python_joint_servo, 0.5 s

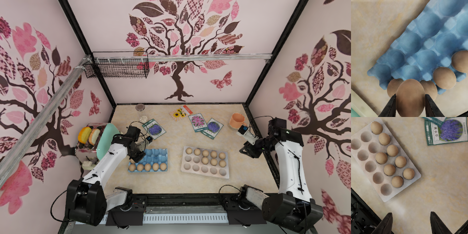R joints -21 64 67 -80 -25 -62, 211 -308 221, 33 34 -88, 70 -71 -1, 49. L joints -11 70 49 -56 1 34, 228 260 109, 22 -4 -97, -69 -71 -13, 38. Camera -131 43 888, 64 0 -77, -1 -100 -1
right.servo_j([-0.364, 1.123, 1.175, -1.401, -0.444, -1.085])
right.gripper.move(0.049)
left.servo_j([-0.195, 1.218, 0.858, -0.970, 0.011, 0.592])
left.gripper.move(0.038)

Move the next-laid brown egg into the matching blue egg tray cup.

left.servo_j([-0.189, 1.203, 0.843, -0.947, 0.007, 0.593])
left.gripper.move(0.033)
